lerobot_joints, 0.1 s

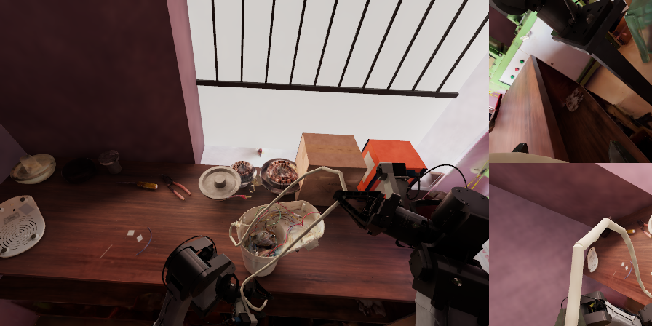R joints -21 57 91 -46 -77 54, 206 -153 519, 56 83 -5, 31 -27 -91, 6. L joints -41 119 14 75 60 76, 120 -43 38, -23 -94 -25, -58 34 -74, 64. Camera -77 49 907, 69 -2 -72, 1 -100 3
{"right_j1.pos": -21.1, "right_j2.pos": 56.8, "right_j3.pos": 90.6, "right_j4.pos": -45.8, "right_j5.pos": -76.5, "right_j6.pos": 54.0, "right_grip.pos": 7, "left_j1.pos": -40.6, "left_j2.pos": 118.8, "left_j3.pos": 14.2, "left_j4.pos": 74.8, "left_j5.pos": 59.6, "left_j6.pos": 76.3, "left_grip.pos": 69}

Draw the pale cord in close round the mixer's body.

{"right_j1.pos": -21.1, "right_j2.pos": 56.8, "right_j3.pos": 90.7, "right_j4.pos": -45.8, "right_j5.pos": -76.5, "right_j6.pos": 54.0, "right_grip.pos": 0, "left_j1.pos": -40.5, "left_j2.pos": 119.6, "left_j3.pos": 13.4, "left_j4.pos": 75.7, "left_j5.pos": 58.0, "left_j6.pos": 75.8, "left_grip.pos": 70}
